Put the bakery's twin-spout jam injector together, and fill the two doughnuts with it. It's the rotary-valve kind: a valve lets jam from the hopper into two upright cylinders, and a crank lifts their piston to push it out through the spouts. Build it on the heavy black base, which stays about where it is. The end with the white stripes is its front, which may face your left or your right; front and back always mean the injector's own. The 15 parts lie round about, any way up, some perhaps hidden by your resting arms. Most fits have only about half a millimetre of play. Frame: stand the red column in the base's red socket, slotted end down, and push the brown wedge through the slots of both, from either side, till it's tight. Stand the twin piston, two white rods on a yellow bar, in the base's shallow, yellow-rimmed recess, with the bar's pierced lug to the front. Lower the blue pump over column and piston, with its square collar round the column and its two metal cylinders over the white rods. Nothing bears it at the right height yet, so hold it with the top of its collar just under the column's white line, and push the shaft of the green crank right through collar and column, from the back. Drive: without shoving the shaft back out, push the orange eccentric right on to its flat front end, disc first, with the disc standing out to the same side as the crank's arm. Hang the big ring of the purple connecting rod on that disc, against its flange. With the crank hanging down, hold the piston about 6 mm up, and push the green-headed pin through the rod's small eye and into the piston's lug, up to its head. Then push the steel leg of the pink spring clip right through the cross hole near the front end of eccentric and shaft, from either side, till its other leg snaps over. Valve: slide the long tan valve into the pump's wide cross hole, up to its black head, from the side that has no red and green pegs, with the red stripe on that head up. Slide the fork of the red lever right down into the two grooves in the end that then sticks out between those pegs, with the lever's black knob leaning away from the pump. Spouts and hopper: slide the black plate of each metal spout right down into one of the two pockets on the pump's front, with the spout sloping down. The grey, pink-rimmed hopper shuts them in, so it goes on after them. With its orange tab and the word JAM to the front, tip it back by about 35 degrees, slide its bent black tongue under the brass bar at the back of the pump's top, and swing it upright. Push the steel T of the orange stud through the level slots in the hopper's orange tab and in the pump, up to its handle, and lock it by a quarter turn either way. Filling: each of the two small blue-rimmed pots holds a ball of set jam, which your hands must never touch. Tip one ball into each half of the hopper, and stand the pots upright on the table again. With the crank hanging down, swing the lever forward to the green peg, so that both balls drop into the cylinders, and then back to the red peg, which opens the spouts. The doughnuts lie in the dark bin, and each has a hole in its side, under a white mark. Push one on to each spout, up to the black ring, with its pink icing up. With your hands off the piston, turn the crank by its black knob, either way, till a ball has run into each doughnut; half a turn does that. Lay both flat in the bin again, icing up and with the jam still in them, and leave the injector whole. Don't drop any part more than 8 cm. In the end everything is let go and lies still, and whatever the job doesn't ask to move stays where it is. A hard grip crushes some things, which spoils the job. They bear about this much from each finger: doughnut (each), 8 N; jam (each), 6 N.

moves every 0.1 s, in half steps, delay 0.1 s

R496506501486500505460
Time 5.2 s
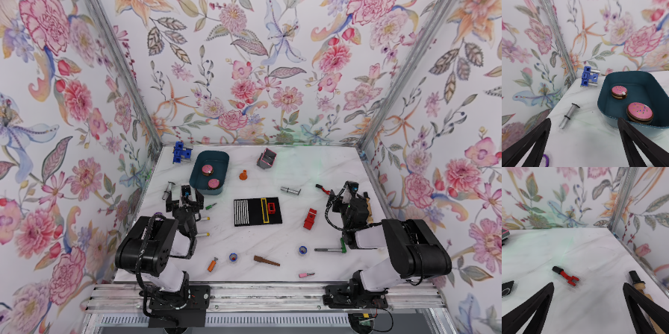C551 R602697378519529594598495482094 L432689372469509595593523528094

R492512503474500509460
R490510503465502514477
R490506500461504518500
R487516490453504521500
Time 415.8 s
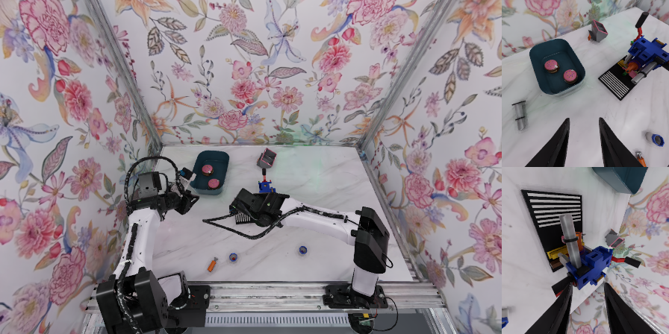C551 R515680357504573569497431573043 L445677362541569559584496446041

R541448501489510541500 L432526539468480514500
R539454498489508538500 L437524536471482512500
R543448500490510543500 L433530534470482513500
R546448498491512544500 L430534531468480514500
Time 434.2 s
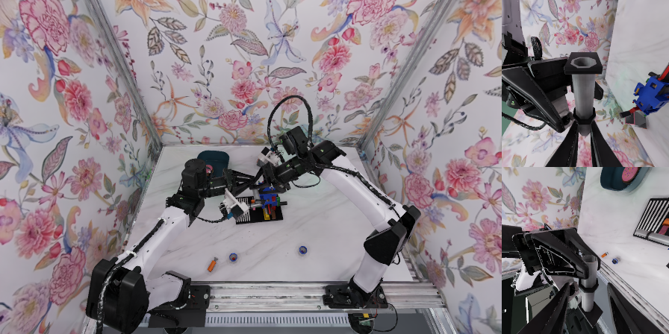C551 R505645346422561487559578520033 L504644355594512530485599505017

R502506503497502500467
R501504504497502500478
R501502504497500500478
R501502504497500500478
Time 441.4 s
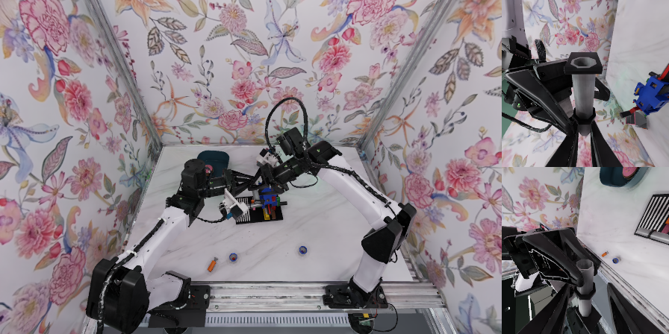C551 R504647346422561486559579519051 L503644355595512530486599506017

R503494498
hold
R500506500
R500506500
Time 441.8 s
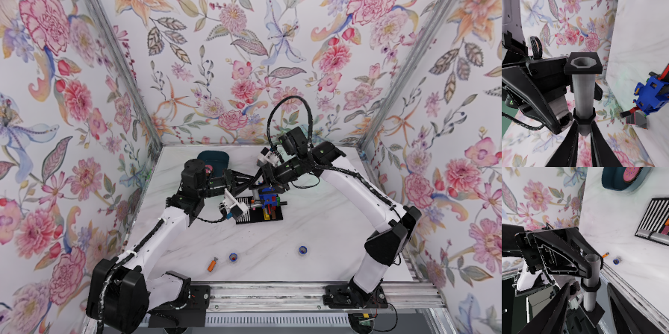C551 R504645346422561487558579520051 L503644355595512530486599506017

hold
hold
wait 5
R500504503500500500460
R502506506500500500460
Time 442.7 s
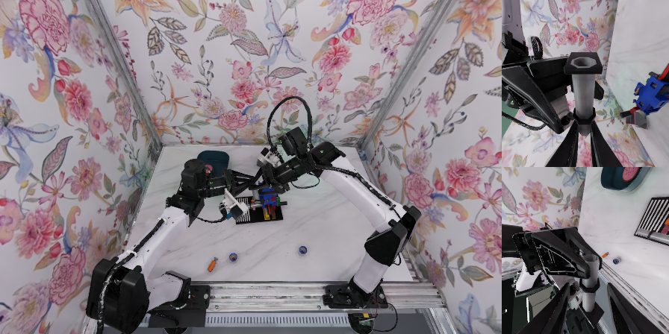C551 R504645346422561487558579519033 L503644355595512530486599506017

R502504506500500500468
R501502504501500502484
R501502504501500502484
R500502503501500502484
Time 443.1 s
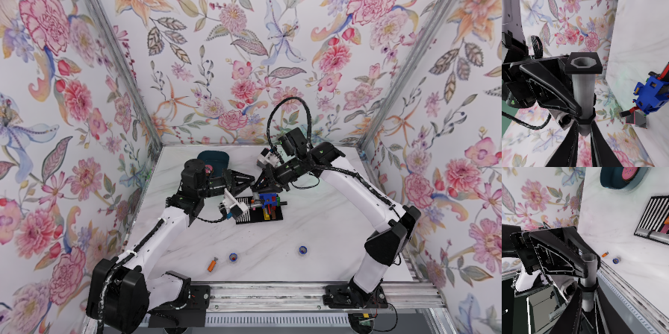C551 R504646346422561487559579519016 L503644355595512530486599505017

R501500504
R501498504
R501498504
R501498504
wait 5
L500498500502500499514
L499498498500500500513
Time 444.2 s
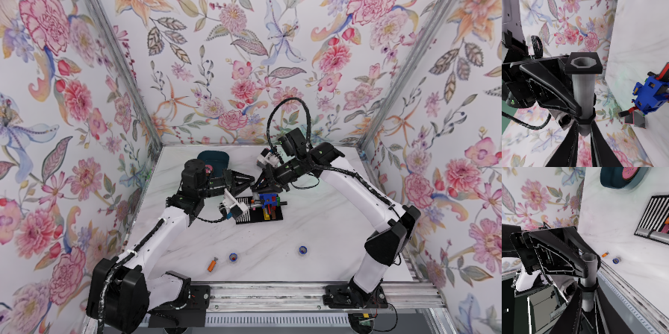C551 R504646346422561487558579519016 L503645355595512530485599505017

L489498496500500500511
L480500493
R502500496 L467498487
R502500496 L461500482
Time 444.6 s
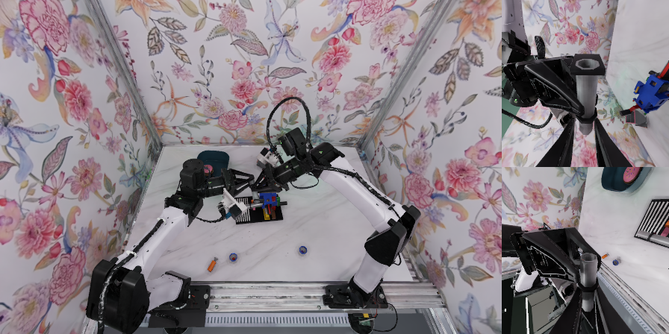C551 R504646346421561488558579520016 L501643355594511531486599507028

R502500496 L468508481
R502500496 L473514481495504504500
R502500496 L478518484494504505500
R502500496 L478518484494504505500
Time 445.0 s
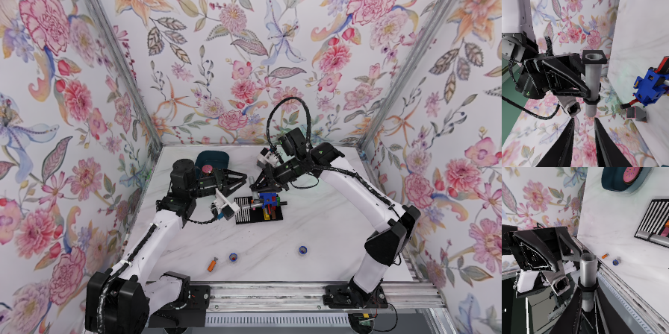C551 R504646346421561488558579520016 L496641354594510532487599507028

L481516485494502505500
L481514485495502504500
L482512486
L482512486
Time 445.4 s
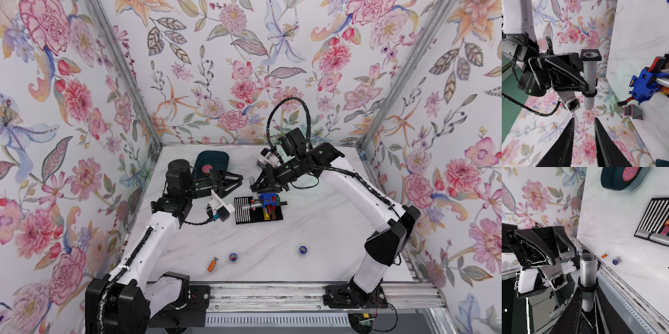C551 R504646346422561487558579520016 L493641353594511532486599507028

L489514488494504502500
L494514489494504502500
L498514491495504504500
L498514494
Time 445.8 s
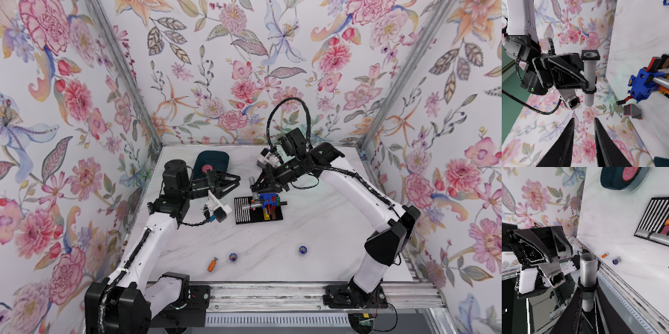C551 R504646346422561487558579520016 L492641352595511531486599506028

L498512494
L498510497
L498506497
L499504498
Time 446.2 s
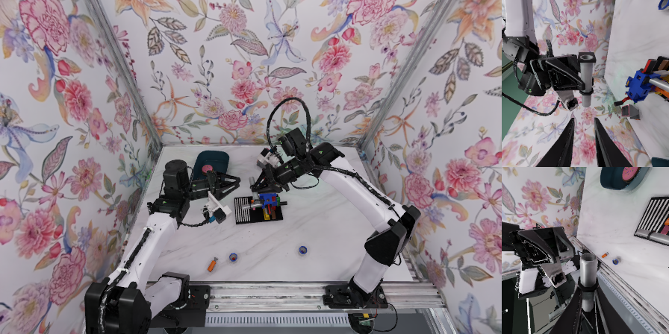C551 R504646346422561487558579519016 L491643352595513530485599505028

hold
hold
hold
hold
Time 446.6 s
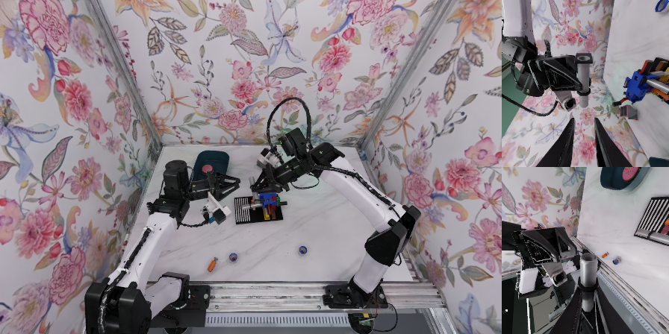C551 R504646346422561487558579519016 L491643351595513530485599504028

hold
R500518503510494490490 L491506504488492497500
R499536506520490480490 L481514512475486497500
R501548512529484473490 L474522515461480495500
R498558514535480466490 L471530515452476494500
R499566521535478463490 L471534515450472493500
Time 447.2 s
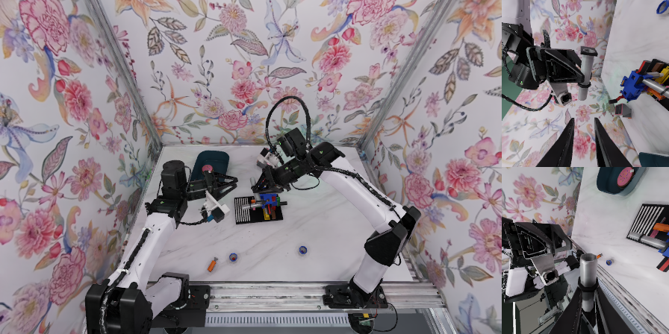C551 R505648346428569492563571531016 L488645353593515534487599492028

R503572523535478461490 L468536514447470493500
R505566526537478459490 L468542514446470491500
R508560527537478459490 L465548514444470490500
R507554530540478460490 L467550513443468488500
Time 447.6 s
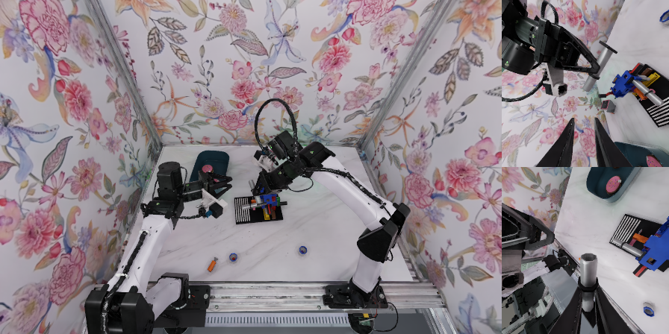C551 R505655348441581499570552549016 L483648355589520542493595470028

R509554531538478461490 L467548510443468488500
R508552534537476459490 L466546508446468488500
R507548535537476459490 L465546507447468487500
R505544539538476458490 L465550507447466487500
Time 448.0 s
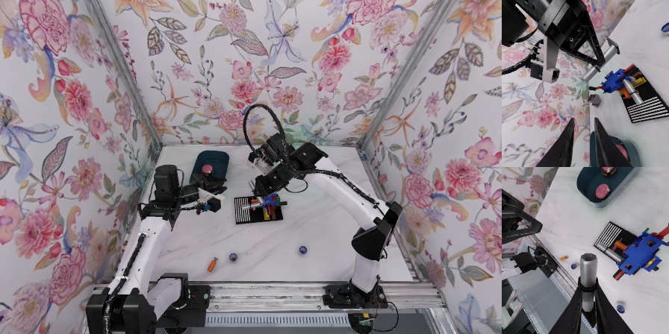C551 R506659352454588510571530564016 L478652356584526549503586449028

R506544538538476458490 L465550504446466486500
R505540539537476459490 L465548504448466484500
R506538541537476459490 L464548502448466484500
R503536543537476459490 L464550499449466483500
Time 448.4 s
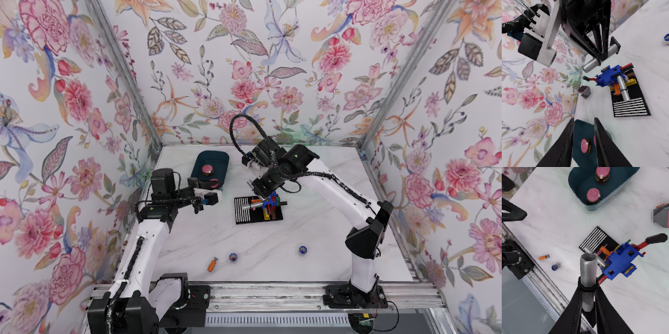C551 R507662355467592522566506575016 L473657357578532554518572433028

R501534544536474458490 L464548499449464483500
R497532545537474459490 L465548497449464483500
R495532546538474458490 L465546497452464484500
R494532548537474456490 L465550494452464484500
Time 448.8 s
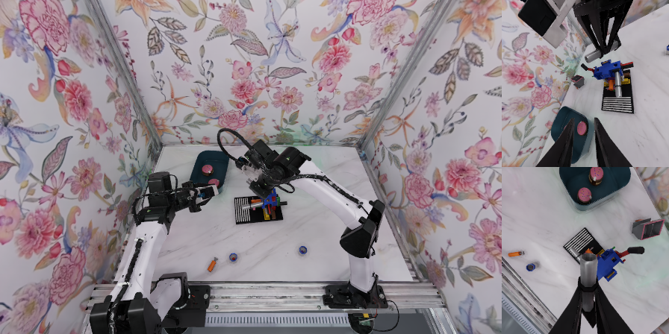C551 R508663360479591535555481581016 L468662357572538559534554423028

R489534548537474456490 L464552492454464482500
R489540551534474456490 L464550489454462482500
R486536551534474456490 L464548489454462482500
R486538551534474456490 L466546488455462481500
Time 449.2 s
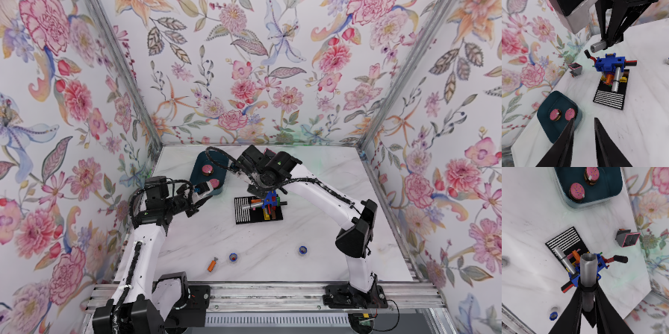C551 R507665365489587548539459582016 L463667356565545562551535421028

R484544548533474455490 L466548488455462481500
R482552546531474451490 L466550485455460481500
R482556546528474451490 L467548483457460480500
R482560546526474452490 L469546483461462482500
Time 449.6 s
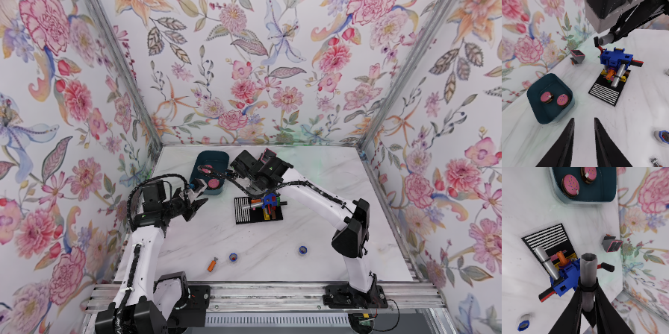C551 R505668370497580560519442579016 L458672354558551563566515427028

R484562542524474452490 L469544483464464482500
R485564539522474453490 L479534489473474488500
R482566536520476454490 L487526493481484492500
R485568529517478459490 L494520495488490497500
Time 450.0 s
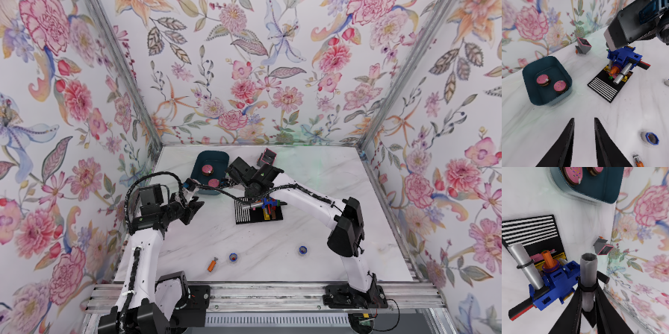C551 R504674374503574568497433574017 L455675352554555564576502435028

R487566525515484466490 L496516495492494499500
R490560520509488473490 L496514498494494499500
R491552517509490478490 L497514500496496501500
R493548513505494484490 L497512500
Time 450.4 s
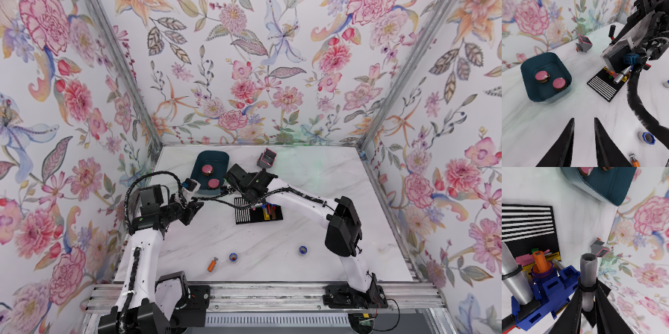C551 R504680377506570571484430570017 L454676351553557563577499436028

R494550509505496486490 L498508501
R493548508503498490490 L498502501
R495550506502500489490
R495548506503500490490
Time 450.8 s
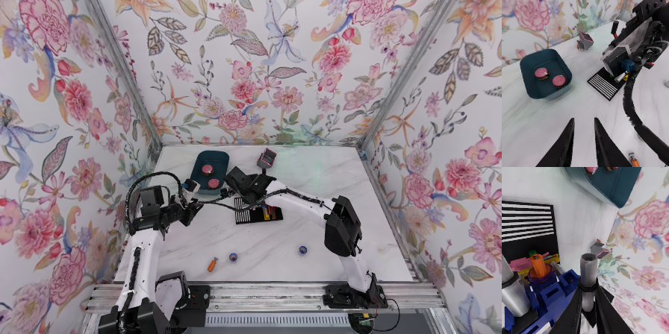C551 R504683377506569572482430569017 L454677351552558563578499437028

R496544505501500492490
R498544504500500490490
R498538504500500490490
R498534504500500490490
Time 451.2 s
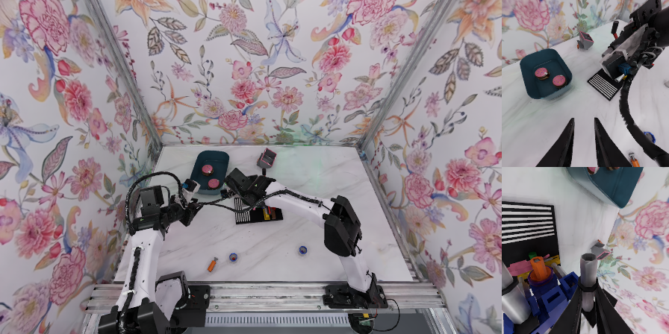C551 R503684378506568573482429568017 L454677351552558563578499437028

R498534504500500490490
R498534504500500490490
R500532503500500490490
R500522500500500493490
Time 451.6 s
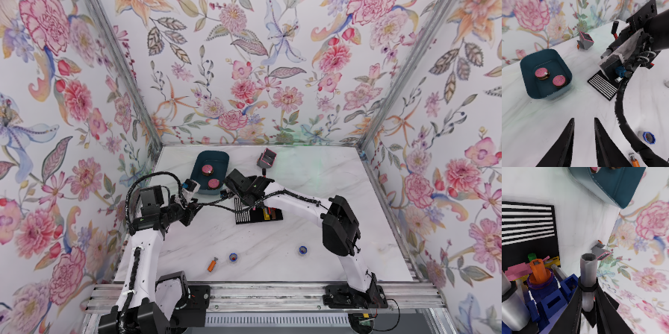C551 R503687378507568573480430568017 L454677351552558563578499437028

R500510500
R499498498
hold
hold
